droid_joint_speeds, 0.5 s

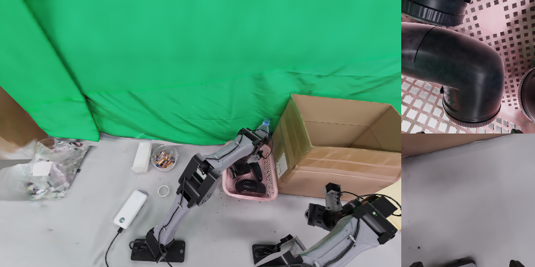R joints -61 48 51 -78 -13 -43, 107 -338 152, 32 -9 -94, -28 -96 -1, 67. L joints -46 130 119 -79 -6 21, 323 -72 84, 8 9 -99, -92 -39 -11, 65. Camera -66 78 817, 63 1 -78, 4 -100 1

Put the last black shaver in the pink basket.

[0.00, 0.00, 0.00, 0.00, 0.00, 0.00, 0.27, 0.35, -1.29, -1.33, 0.88, 0.56, 0.04, 0.29]
